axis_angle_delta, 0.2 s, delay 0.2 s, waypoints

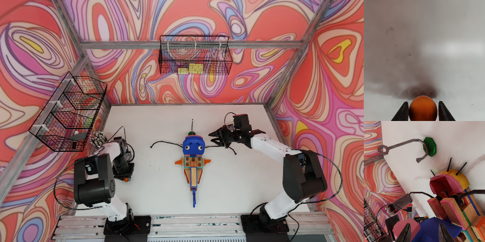R 378 -97 138, 34 73 -59, -52 -38 -77, 32. L 208 349 20, -20 -1 -98, 0 -100 0, 35. Camera -116 69 891, 63 -1 -78, -1 -100 0

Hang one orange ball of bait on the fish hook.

right position: 0.0 0.0 0.0; rotation: -0.10 -0.84 0.54 0.4; gripper: 3.2
left position: 0.0 0.0 0.0; rotation: 0.22 0.58 -0.79 0.4; gripper: 2.4
